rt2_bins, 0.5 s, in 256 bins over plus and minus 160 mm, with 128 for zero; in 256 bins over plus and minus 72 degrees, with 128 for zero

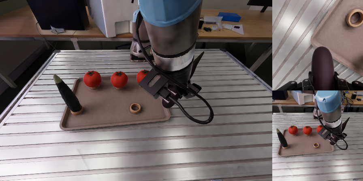R 431 65 92, -28 36 -89, -79 -62 0, 41. Camera 690 -90 369, -69 6 -72, 6 100 3

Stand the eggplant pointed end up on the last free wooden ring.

0 123 45 135 162 154 122 253
